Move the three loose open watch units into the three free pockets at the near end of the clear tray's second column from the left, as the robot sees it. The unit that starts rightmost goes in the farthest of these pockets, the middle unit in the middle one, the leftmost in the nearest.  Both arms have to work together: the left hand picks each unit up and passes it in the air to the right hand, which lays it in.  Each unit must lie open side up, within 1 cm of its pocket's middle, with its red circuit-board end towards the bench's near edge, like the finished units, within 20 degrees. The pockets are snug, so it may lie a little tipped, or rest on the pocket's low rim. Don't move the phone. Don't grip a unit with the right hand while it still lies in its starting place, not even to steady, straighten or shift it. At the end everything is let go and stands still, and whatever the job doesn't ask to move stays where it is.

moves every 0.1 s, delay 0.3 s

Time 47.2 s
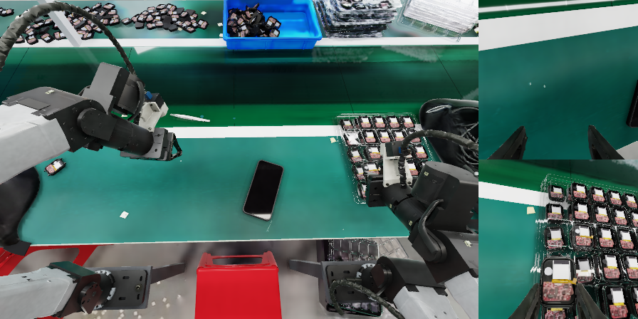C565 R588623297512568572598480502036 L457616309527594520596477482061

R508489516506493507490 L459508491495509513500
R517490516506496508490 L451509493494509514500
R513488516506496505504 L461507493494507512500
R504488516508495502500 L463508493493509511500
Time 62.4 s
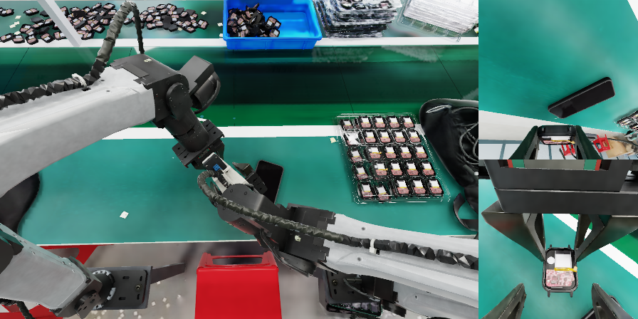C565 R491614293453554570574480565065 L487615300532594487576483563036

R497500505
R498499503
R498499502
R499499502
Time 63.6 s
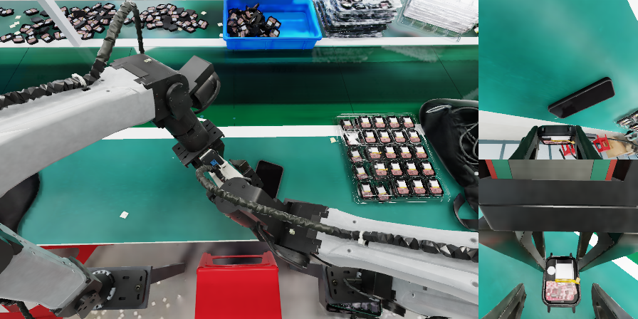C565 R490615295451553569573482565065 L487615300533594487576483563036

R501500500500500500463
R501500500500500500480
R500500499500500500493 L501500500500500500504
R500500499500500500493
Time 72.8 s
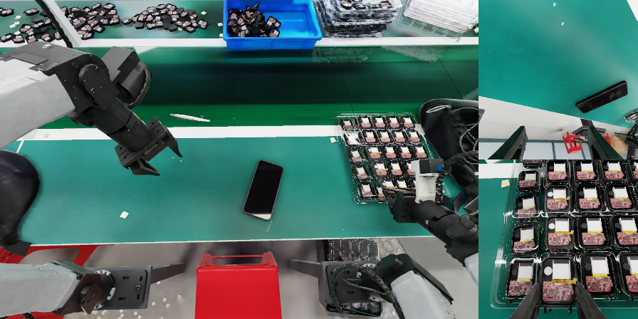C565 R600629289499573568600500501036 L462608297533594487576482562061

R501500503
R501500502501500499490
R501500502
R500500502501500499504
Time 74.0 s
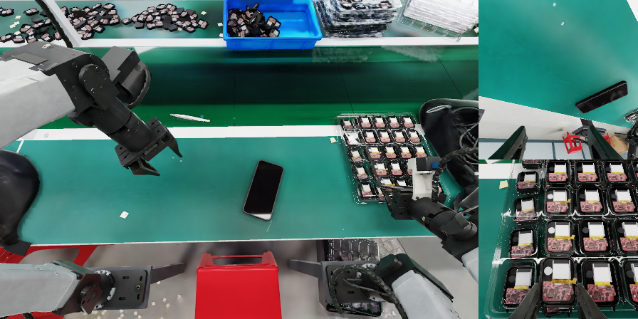C565 R600630290499573568600499502036 L462608297533594487576482562061

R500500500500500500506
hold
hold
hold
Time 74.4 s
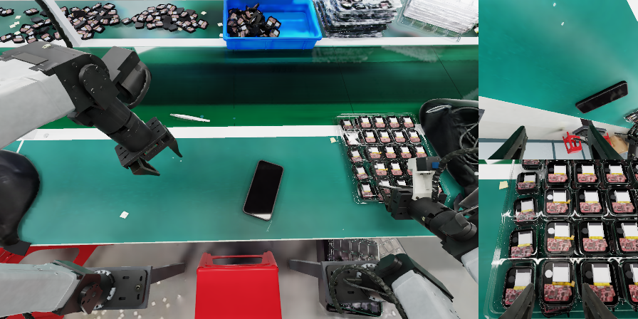C565 R600630290499573569600499502047 L462608297533594487576482562061

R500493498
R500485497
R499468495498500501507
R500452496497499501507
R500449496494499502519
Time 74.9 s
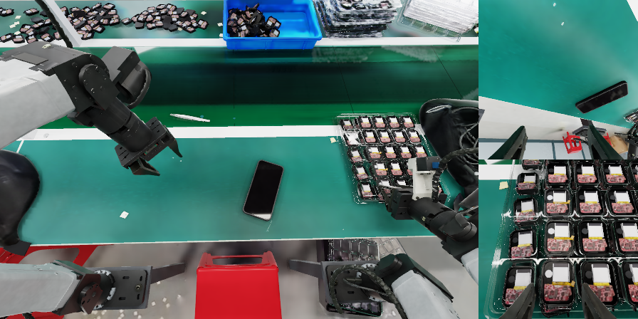C565 R600630290500573569600499502046 L462608297533594487576482562061

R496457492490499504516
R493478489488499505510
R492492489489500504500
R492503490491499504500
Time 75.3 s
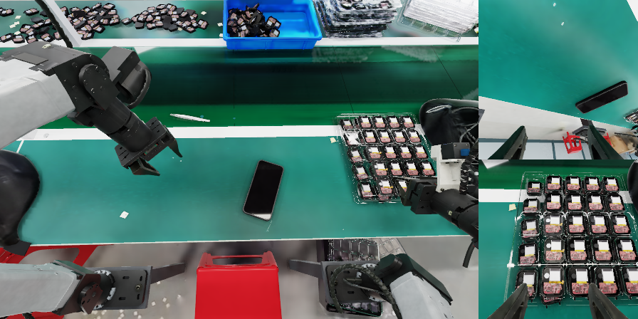C565 R602614291502572570600496502063 L462608297533594487576482562061

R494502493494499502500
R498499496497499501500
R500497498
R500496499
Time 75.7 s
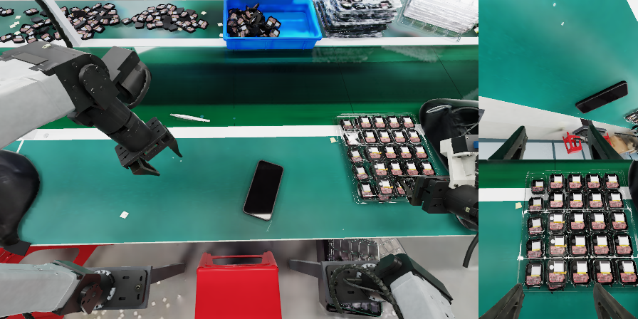C565 R601610289499577564600500502069 L462608297533594487576482562061

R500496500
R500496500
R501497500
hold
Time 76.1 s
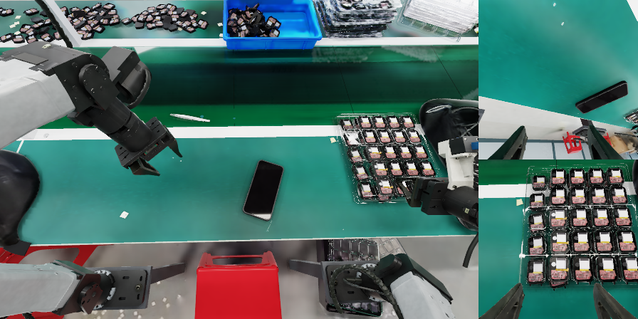C565 R600611289498578563600501502069 L462608297533594487576482562061

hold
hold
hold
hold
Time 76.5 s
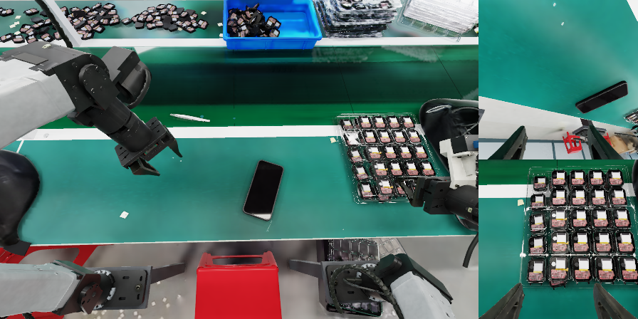C565 R600610289498578563600500503069 L462608297533594487576482562061

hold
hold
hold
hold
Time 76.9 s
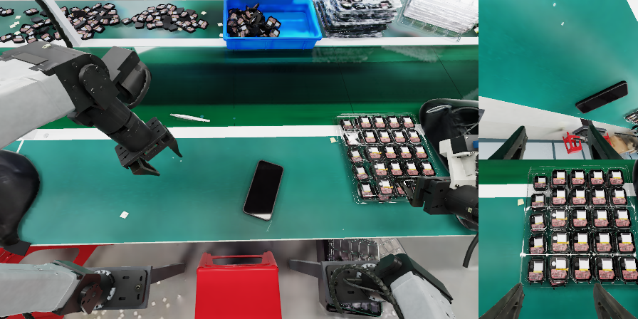C565 R600610289498578563600500503069 L462608297533594487576482562061

hold
hold
hold
hold
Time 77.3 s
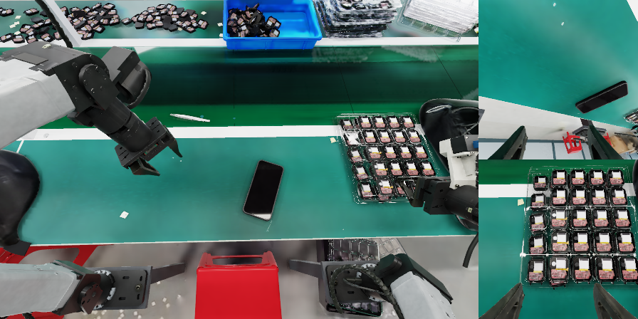C565 R600610289498578563600500503069 L462608297533594487576482562061

hold
hold
hold
hold
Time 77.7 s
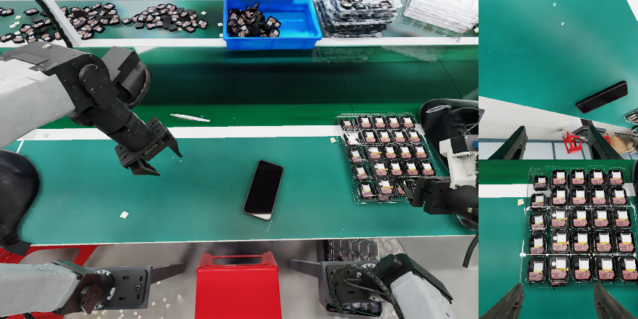C565 R600610289498578563600500503069 L462608297533594487576482562061

done
